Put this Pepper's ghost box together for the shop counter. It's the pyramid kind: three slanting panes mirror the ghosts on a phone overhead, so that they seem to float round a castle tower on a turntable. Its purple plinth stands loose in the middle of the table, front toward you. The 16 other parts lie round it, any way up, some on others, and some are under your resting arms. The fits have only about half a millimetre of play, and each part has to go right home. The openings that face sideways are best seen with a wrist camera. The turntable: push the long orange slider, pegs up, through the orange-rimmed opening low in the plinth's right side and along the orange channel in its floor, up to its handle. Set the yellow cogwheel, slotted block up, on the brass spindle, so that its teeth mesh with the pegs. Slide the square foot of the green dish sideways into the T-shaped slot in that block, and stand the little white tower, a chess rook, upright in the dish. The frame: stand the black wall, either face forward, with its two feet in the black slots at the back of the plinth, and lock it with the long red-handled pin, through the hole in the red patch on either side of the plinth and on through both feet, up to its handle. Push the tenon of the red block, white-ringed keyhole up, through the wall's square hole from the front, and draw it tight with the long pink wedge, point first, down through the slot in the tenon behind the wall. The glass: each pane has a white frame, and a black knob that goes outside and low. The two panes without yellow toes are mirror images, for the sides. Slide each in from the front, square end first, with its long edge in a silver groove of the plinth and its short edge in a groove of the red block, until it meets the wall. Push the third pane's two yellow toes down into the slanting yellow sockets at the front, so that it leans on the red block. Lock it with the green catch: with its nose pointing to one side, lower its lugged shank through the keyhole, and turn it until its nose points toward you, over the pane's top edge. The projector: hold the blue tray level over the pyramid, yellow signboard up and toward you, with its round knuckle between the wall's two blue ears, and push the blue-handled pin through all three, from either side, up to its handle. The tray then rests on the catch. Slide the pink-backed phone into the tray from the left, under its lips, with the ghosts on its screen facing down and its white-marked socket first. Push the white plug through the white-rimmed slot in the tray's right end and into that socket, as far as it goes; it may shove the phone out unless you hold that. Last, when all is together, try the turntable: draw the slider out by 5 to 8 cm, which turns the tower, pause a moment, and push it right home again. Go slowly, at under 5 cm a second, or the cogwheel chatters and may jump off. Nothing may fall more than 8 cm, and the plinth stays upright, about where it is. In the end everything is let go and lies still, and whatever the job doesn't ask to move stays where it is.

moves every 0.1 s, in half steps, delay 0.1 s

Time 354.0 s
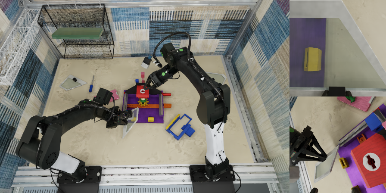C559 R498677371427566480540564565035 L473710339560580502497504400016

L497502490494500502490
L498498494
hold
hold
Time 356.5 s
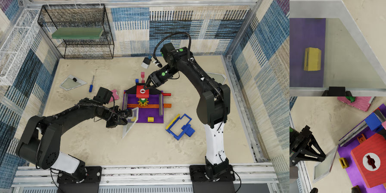C559 R498677371427566480540564565035 L473708339560580501498503400016

L498512502
L496514502494500502490
L498516502494500502490
L498518500494500502490
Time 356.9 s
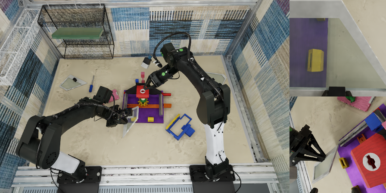C559 R498677371427566480540564565035 L474708340560580501498504400016

L500518500494500502490
L500516502
L498516504
L498516506
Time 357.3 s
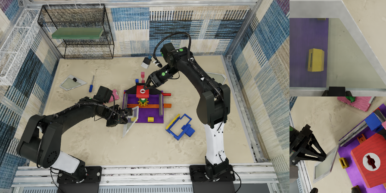C559 R498677371427566480540564565035 L474708340560580501498503400016

L496518504
L496518504
L496516502
L498516502
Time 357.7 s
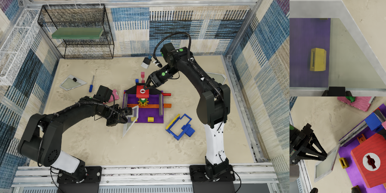C559 R498677371427566480540564565035 L473708341560580501498503400016

L498516500
L498516498
L498514498
L498506500
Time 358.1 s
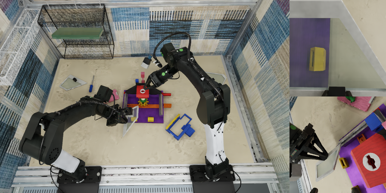C559 R498677371427566480540564565035 L473709341560580500498502400016

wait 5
L498502500
L500502502
L500504502
L498504504
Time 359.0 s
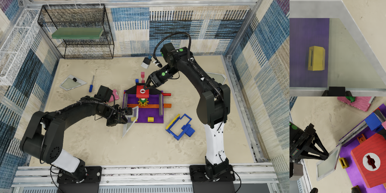C559 R498677371427566480540564565035 L473710341560580499497501400016

L498500504
L498500504
L498498504
L500500502
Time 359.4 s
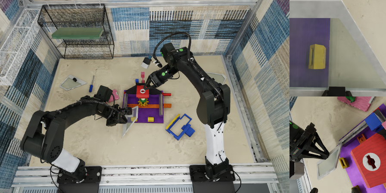C559 R498677371427566480540564565035 L473711341560580499498500400016

L502500502
L502502504
L502502504
L500500506
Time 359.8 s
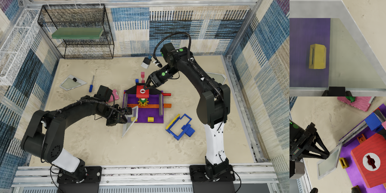C559 R498677371427566480540564565035 L473711341560580499498500400016

L498500504
L498500504
L498500504
L500498506
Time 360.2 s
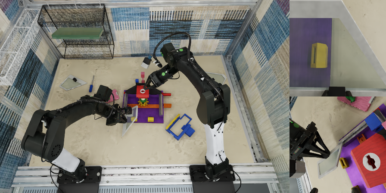C559 R498677371427566480540564565035 L472711342560580499498500400016

L501498508
L501500508
L501500510
L500500506
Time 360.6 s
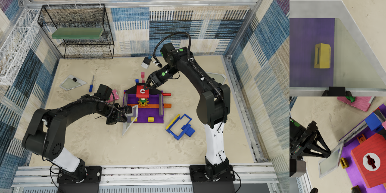C559 R498677371427566480540564565035 L472711343560580499498501400016

hold
hold
hold
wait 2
L501500508500500500508
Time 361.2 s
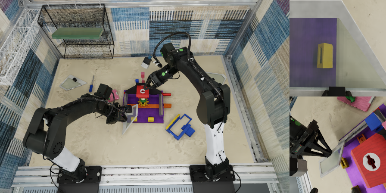C559 R498677371427566480540564565035 L472711344560580499498501400016

L501500516
L502500524
L500502526500498500500
L500502526
